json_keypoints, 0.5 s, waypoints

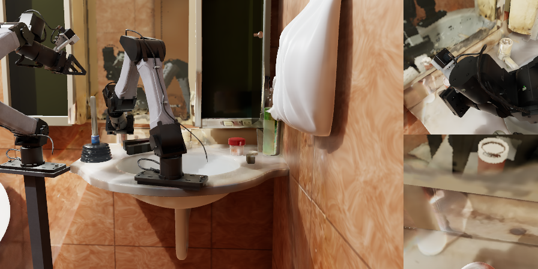R 367 110 60, 77 29 -56, 34 -94 -1, 54. L 166 157 303, 77 -48 -43, -53 -85 -1, 59. Camera -885 -560 331, 95 26 -20, 26 -96 0
{"right": {"points": [273.7, 74.6, 127.0, 353.9, 144.7, 60.3, 379.5, 74.8, 59.3]}, "left": {"points": [74.0, 214.4, 355.2, 144.8, 123.7, 302.9, 187.0, 190.7, 303.9]}}

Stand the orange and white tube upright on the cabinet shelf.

{"right": {"points": [278.1, 71.2, 124.2, 356.7, 140.5, 56.5, 382.1, 77.0, 55.5]}, "left": {"points": [74.0, 214.4, 355.3, 144.6, 123.4, 303.1, 187.2, 191.0, 304.0]}}
